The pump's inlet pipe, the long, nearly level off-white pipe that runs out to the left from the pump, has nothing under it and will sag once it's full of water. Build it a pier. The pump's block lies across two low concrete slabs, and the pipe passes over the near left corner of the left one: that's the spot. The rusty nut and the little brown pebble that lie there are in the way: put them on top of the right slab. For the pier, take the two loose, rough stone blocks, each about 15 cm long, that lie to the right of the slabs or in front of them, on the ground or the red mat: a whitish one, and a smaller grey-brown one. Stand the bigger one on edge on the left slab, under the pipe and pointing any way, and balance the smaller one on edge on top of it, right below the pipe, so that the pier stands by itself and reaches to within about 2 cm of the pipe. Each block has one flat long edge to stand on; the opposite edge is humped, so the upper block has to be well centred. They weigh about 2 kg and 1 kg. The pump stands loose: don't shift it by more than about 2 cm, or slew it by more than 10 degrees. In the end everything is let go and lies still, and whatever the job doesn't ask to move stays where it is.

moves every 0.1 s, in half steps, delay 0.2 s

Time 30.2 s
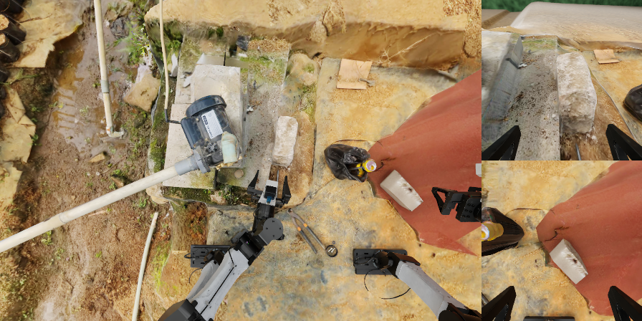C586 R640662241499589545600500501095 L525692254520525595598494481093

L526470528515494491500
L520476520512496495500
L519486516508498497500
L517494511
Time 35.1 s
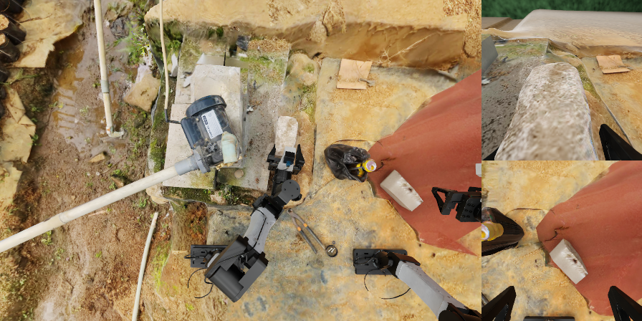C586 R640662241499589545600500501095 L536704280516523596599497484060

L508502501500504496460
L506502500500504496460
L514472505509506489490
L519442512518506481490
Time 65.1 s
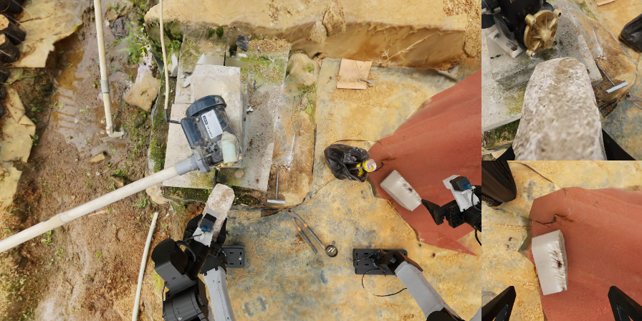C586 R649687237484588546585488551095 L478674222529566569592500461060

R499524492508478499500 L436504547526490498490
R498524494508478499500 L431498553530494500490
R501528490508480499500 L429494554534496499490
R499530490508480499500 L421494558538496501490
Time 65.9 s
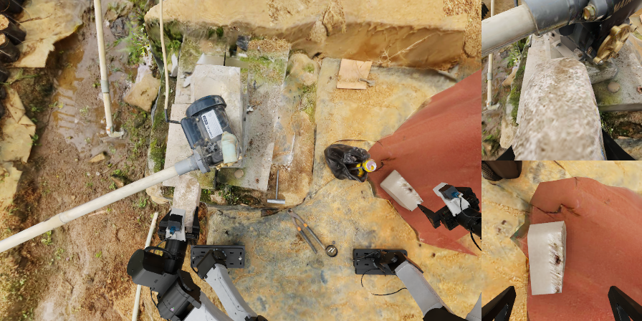C586 R652697234481587546575483564095 L454674229507550586599509487060

R497530494504486502500 L440490547546514504490
R494530496504488502500 L454494544544520502490
R494532500502490504500 L465496541546526500490
R494538496502492506500 L477506540543530495490
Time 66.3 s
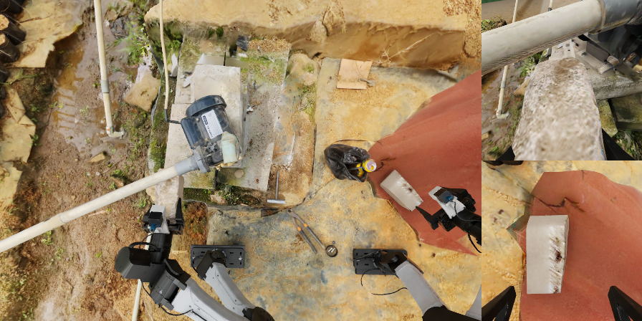C586 R654702232480587546570480568095 L442678234502538593599510494060

R492536495500492506500 L485516531535526493490
R492528495500494506500 L496512522526522496490
R490520499500496506500 L505508514520518498490
R488518499499500508500 L507508511516516497490
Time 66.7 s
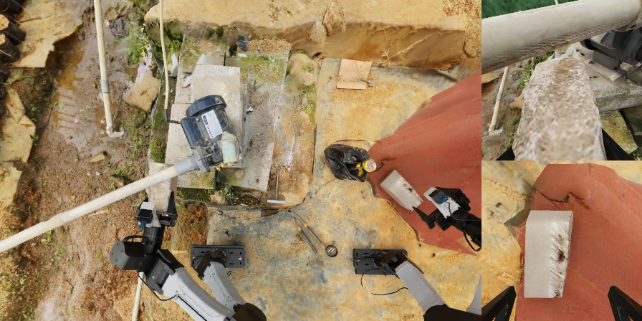C586 R654707232479587545568480570095 L437682239509526596599505490060

R486516497497502510500 L509510507512514497490
R484516495497500510500 L510520503508512495490
R484514495495500510500 L508528501503508492490
R482516495495500512500 L508532499499506492490
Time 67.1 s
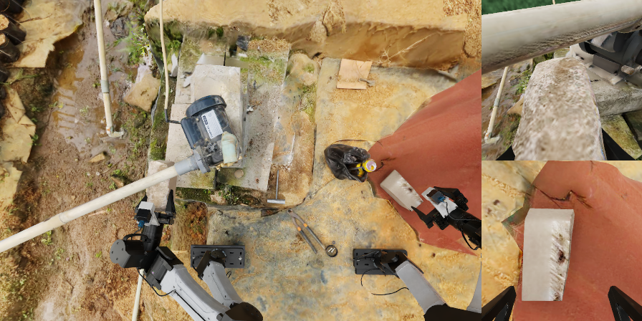C586 R654708232480587545568479570095 L436681240510522597599505488060

R482516495495500512500 L508528499501506492490
R481514490495500512500 L506530498499504492490
R479512488495500512500 L504534496497502492490
R481510490495500512500 L504534496497502492490
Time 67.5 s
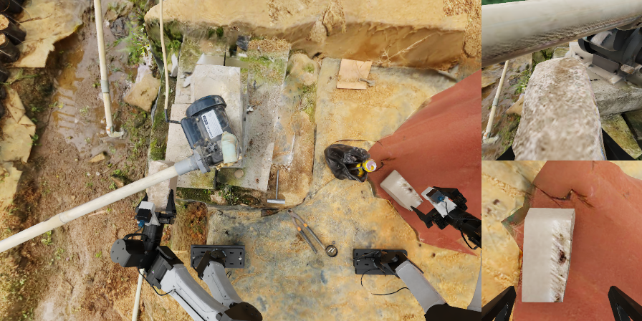C586 R654709232479587544568481570095 L437682240511522597599505488060

R481508490495500512500 L504534496497502492490
R481508490495500512500 L504532496499502492490
R481508490495500510500 L504532496499502492490
R481508490495500512500 L502526498498502494490
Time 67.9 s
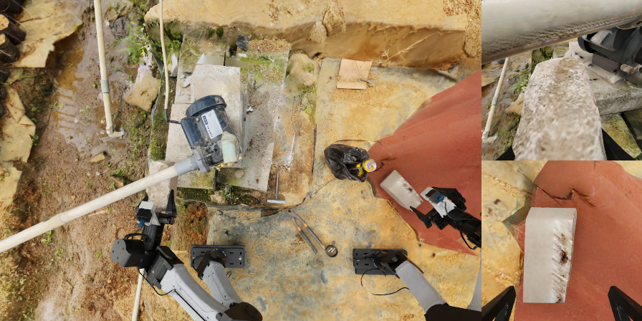C586 R654709232479587544568481570095 L437683239511523597599503488060

R481508490495500512500 L500516500
R481508490495500510500 L500512502
R481508490495500510500 L500512502
R481508490495500512500 L500512502
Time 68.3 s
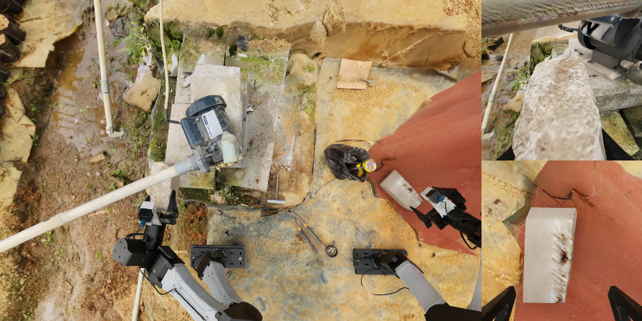C586 R654709232479587544569481570095 L437685239511524597599501488060

R481508490495500512500 L500512502
R481508490495500510500 L500512502
R481508490495500510500 L500510502
R481508490495500510500 L502506500
R481508490495500510500
R481508490495500510500 L500492502506502504490
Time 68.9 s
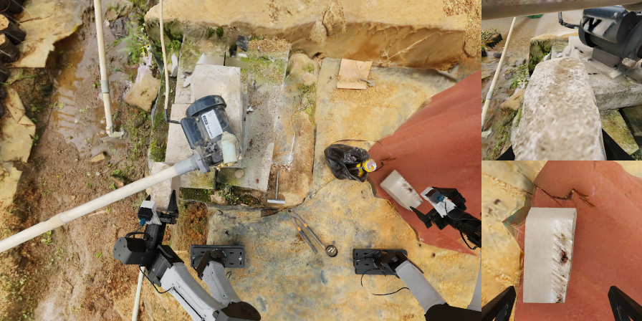C586 R654709232479587544569481570095 L437687239512525596599498488060

R483506493497500510500 L498490502505502506490
R486502495497500508500 L498490502505502506490
R490500497 L500488502505502506490
R494500500 L500490502505502506490
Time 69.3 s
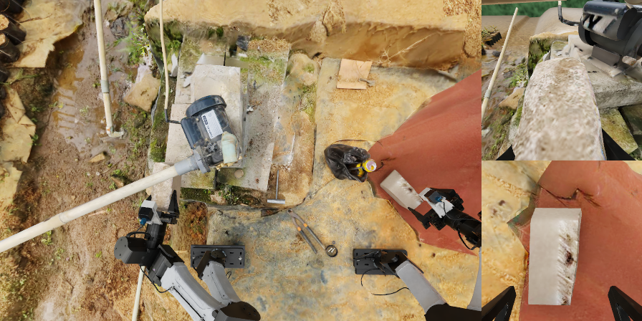C586 R653710231477587543569484570095 L437688239512525596599498488060

R494500500 L498490502505502506490
R496498502 L498488502505502506490
R496498502 L498488502505502506490
R496498502 L498488502505502506490
R496498502 L498488502505502506490
R496498502 L498488502505502506490
L498488502505502506490
L500488502505502506490
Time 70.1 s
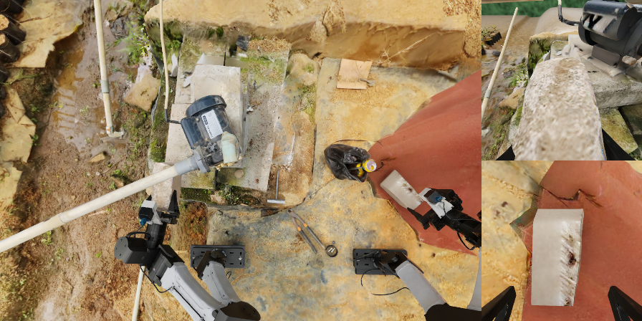C586 R652710230476587542570485570095 L437688239512525596599498488060

L500488502505504506490
L500488504505504506490
L500488504505504506490
R509502515506502497500 L499492510505504508490
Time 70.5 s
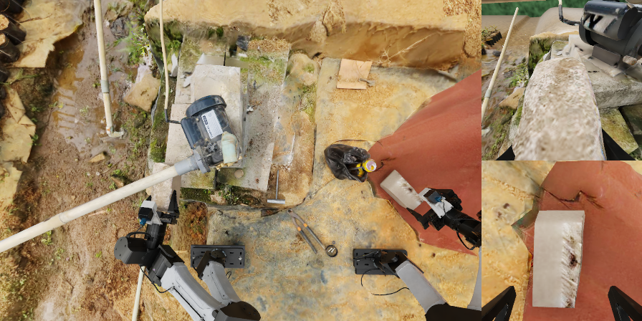C586 R652710230475587542570486570095 L437688239512525596599498489060

R514508527511506493500 L497494518507506513490
R507524537510506495500 L498496528507510519490
R499540540508504495500 L501496536508514521490
R493548536504504496500 L509498541506518523490
R495548534504504496500 L509496541508518523490
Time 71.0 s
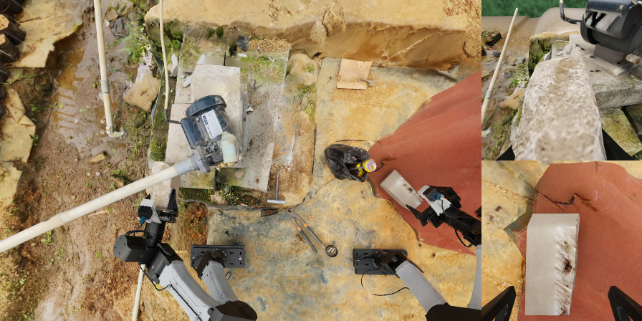C586 R651713234476586545570484570095 L437690241514525596599499486060

R502544530504504494500 L510506531507516519490
R504542528504504494500 L510512521505512516490
R502540524502502494500 L505510512507506513490
R500538520502502494500 L502508506507504511490
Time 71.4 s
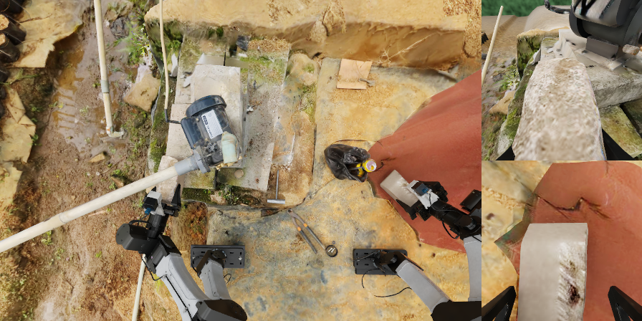C586 R648720237474586545570485570095 L439694245521526594598500478060

R501532512500502494500 L500504504505502508490
R502526504498502496500 L500504504505502508490
R504518498496500496500 L500510504502500506490
R503516492 L500516502498498502490
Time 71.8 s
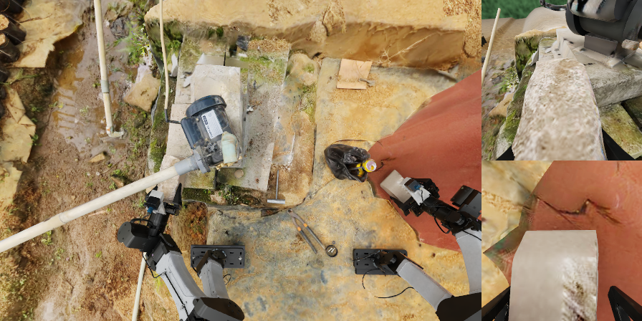C586 R645725240472585544569486571095 L440695245522525594597503477060

R505512492 L500522502494496500490
R505510492 L500528500490496497490
R506508495498500494500 L498534498486494495490
R508506497498500494500 L498540496485492491490
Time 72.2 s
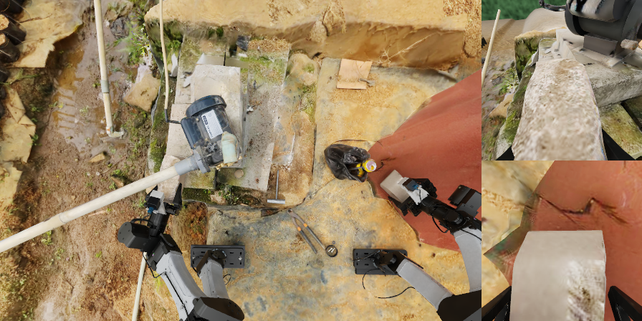C586 R645726239471586543569488571095 L440695245522525594597503476060

R508506497498500494500 L498546496481492488490
R508506497498500494500 L498552494479490486490
R508506497498500494500 L498552494479490486490
R508506497498500494500 L498550494479490486490
R506506497498500494460 L500552494479490486490
R506506497498500496460 L498550494479490486490
R504504498500500496460 L498552494479490486490
R504504498500500496460 L498550494479490486490
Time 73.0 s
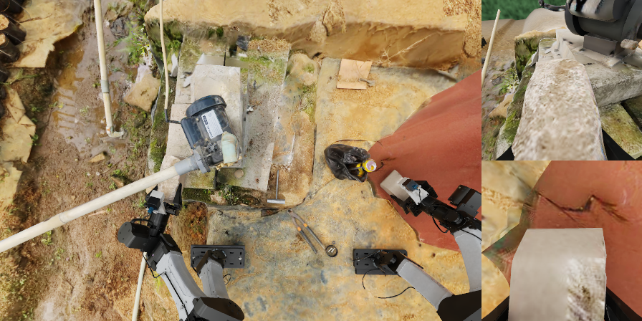C586 R645726239472586542569488571074 L440695245522525594597503476060

R504504498500500496460 L498552494479490486490
R504504498500500496460 L498550494479490486490
R506498504504500496490 L498550494479490486490
R507492511506500495490 L498550494479490486490
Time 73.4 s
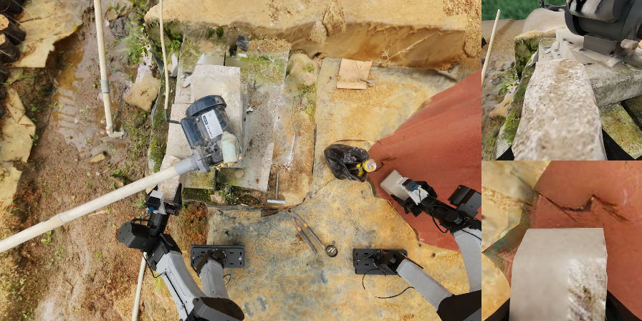C586 R645726239472586542570488571071 L440695245522525594597503476060

R507488513508500495490 L498550494479490486490
R509486515510500495490 L498550494479490486490
R509486515510500495490 L498550494479490486490
R509486515510500495490 L497550492479488486490
R507486515510500495490 L495548492479488486490
R507486515510500495490 L495548492479488486490
R507486515510500495490 L495548492479488486490
R507486515508500497490 L495548492479488486490
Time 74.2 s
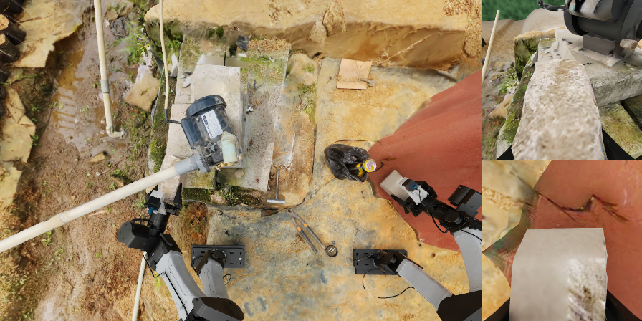C586 R645726239472586542569487571071 L440695245523525594597504476060

R509486515508500497490 L495548492479488486490
R509486515508500497490 L495548492479488486490
R509486515508500497490 L495548492479488486490
R509486515508500497490 L495546492479488486490
R509486515508500497490 L495546492479488486490
R507486515508498497490 L495546492479488488490
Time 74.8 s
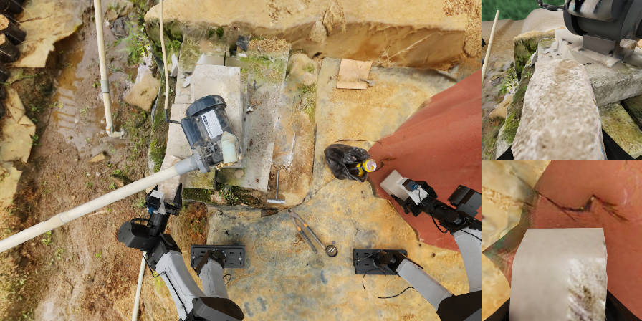C586 R645726239473586542569487571071 L440695245523525594597503475060

R507486515508498497490 L495546492479488488490
R507486515508498497490 L495546492481486488490
R507486515508498497490 L495546490481486488490
R505486514508498497490 L495546490481486488490
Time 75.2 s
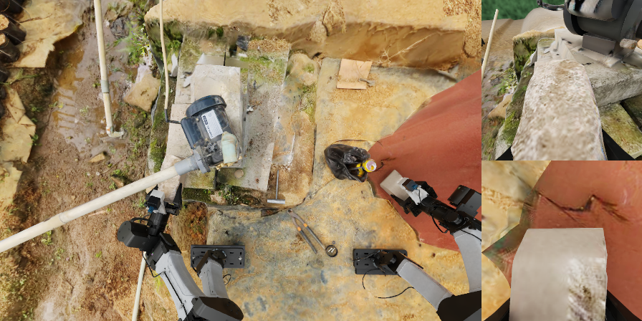C586 R645726239473586542569487571071 L440695245523525594597503475060

R505486514508498497490 L495546490481486488490
R505486514508498497490 L495546490481486488490
R507486515508498497490 L495546490481486488490
R507486515508498497490 L495546490481488488490
R507486515508498497490 L495540492483488491490
R505486514508498497490 L495534494487490493490
R505486514508498497490 L495528494489490493490
R505486514508498497490 L494524496490492495490
R505486514508498497490 L494524496488492495490
R505488514508498497490 L494524496488492495490
R505488514508498497490 L494524496490492495490
R507488513508500497490 L494524496488490495490
R507488513508500497490 L494524496488490495490
R507488513508498497490 L494524496488492495490
R505488514508498497490 L494524496488492495490
R505488514508498497490 L494524496488492495490
R505488514508498497490 L494524496488490495490
R505488514508498497490 L494524496488490495490
R505488514508498497490 L494524496490492495490
R505488512508498497490 L494524496490492495490
R507488513508500497490 L495524494490492495490
R507488513508500497490 L498532494489494491490
R505488514508500497490 L505542492487496487490
R505488514508500497490 L505542492487496487535
R505488512508500497490 L505542492487494487535
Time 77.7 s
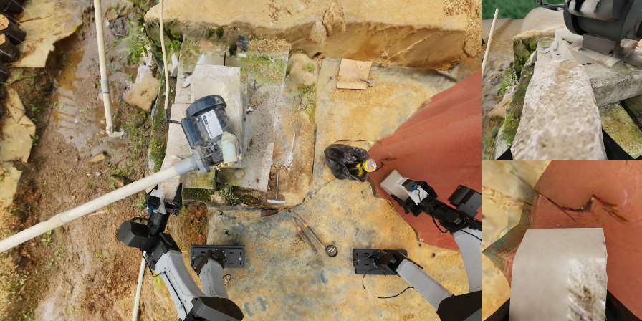C586 R645726239473586543569487571071 L440695245523525594597503475060

R507488513508500497490 L505540492487494487530
R505488512508500497490 L505532490489494489500
R505488512508500499490 L507532491489494489500
R505488512508500499490 L507534489487494489500
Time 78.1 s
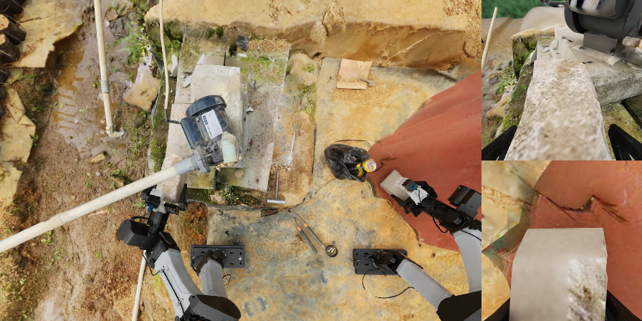C586 R645726239473586543569486571071 L440696246524525594597502475094

R505488512506500498490 L507534489487494489500
R496480502502500502490 L509522483495496486500
R491470491496500506490 L512512475503496482500
R491440485494504503490 L512502455510490479500
R487414483492506505490 L507494434514484475500
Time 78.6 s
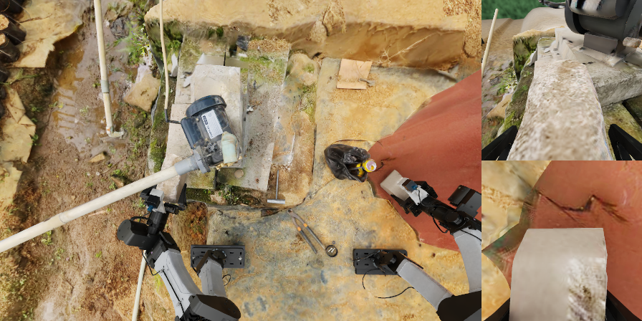C586 R646726239474587542568486572071 L440696246524524594597502475094

R487420485493506507490 L507492444512486481500
R477420484493506507490 L510488449508488475500
R464424477489506507490 L514492451505488464500
R456428472487504507490 L514498449503486460500
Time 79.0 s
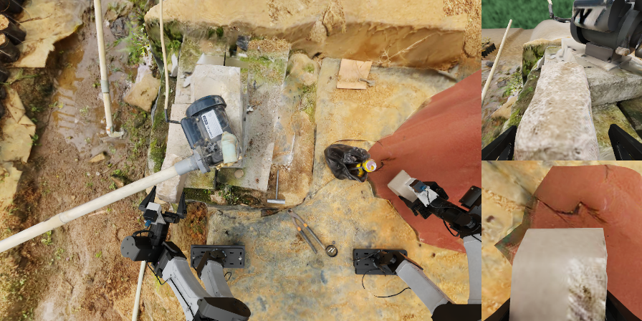C586 R647714239477587543568483571071 L439692238518514597598499482094

R448418474490504505490 L528480458502492448500
R448416476492504501490 L539462467499500438500
R444416473492504501490 L558450481497508436500
R440416469492506501490 L569452492493512433500
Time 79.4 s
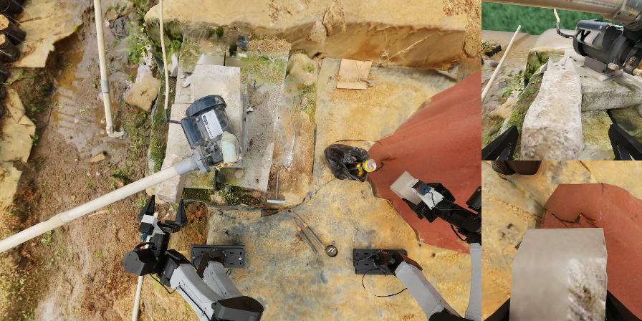C586 R641703237479589540566483573071 L440686232514507599598487487094

R442418467492508499490 L576470504489516435500
R445420465492508499490 L579486511485520437500
R464444471492510499490 L552504508484512447500
R466446473494510500490 L548510506482512450500
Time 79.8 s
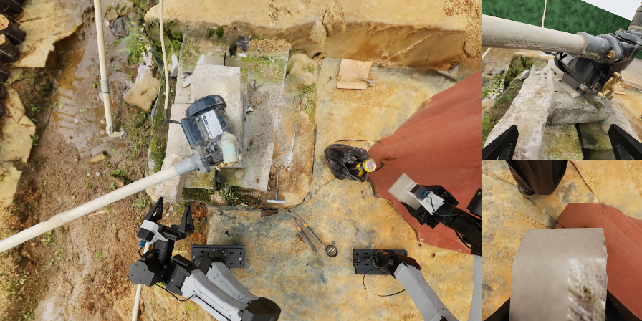C586 R633692235480590539563481576071 L450676231523503597593471479094

R462446477494510498490 L554512506480514452500
R445436479498504496490 L568512508480520452500
R437428483502504498490 L576514506480524454500
R435432487504504498490 L570520504476522454500
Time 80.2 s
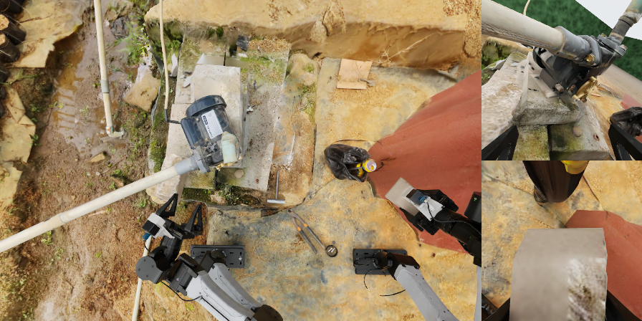C586 R624683231481591536559481578071 L462674233538503592582453468094

R437440487504506498490 L566528503472522456500
R462460493502510500490 L540532501475512464500
R462468503502510500490 L538538501473512464500
R455472510502510500490 L542540499469512461500
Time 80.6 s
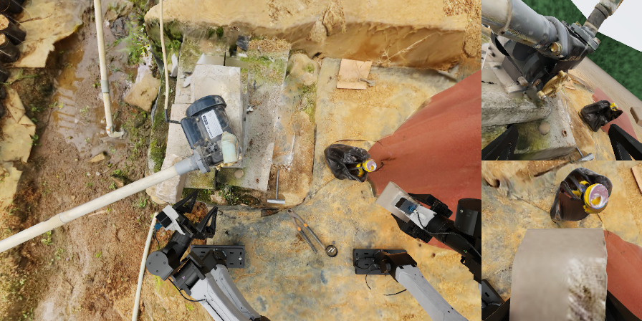C586 R611674228478590537552479583071 L475672233555502584568441457094

R457474517504506500490 L536540499473510466500
R442472519506502504490 L538536497473512468500
R438474521505502506490 L541534495470512469500
R446476522508504505490 L534532497472510474500
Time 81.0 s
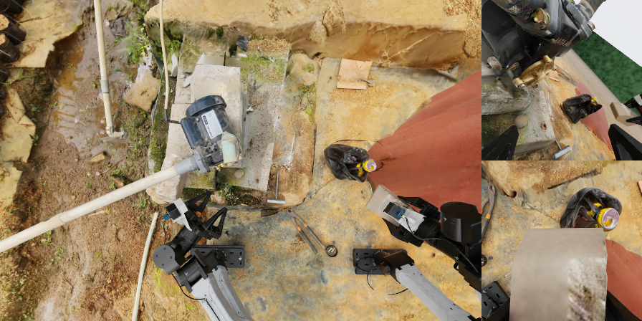C586 R604672227477591535549480585071 L481674232563502578556430457094

R432478519505500508490 L539534495470512473500
R428478518505500510490 L539538495466512471500
R432476521505500512490 L535538495466510473500
R424480518503498514490 L537538493464512473500
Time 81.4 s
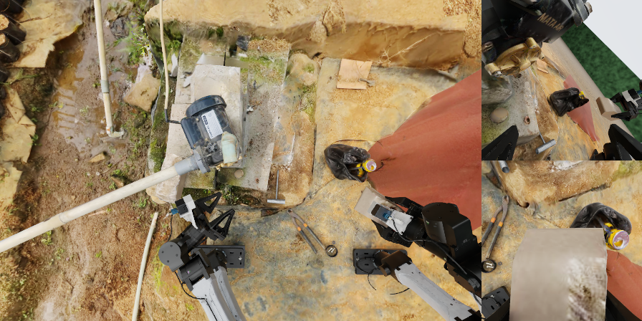C586 R593671226473591531543483589071 L489674231572502569544421457094

R416482515503498516490 L537536493464512473500
R423482514503498516490 L531536494466508475500
R415486511501494518490 L535538493464510475500
R411488509500494520490 L539534493462512477500
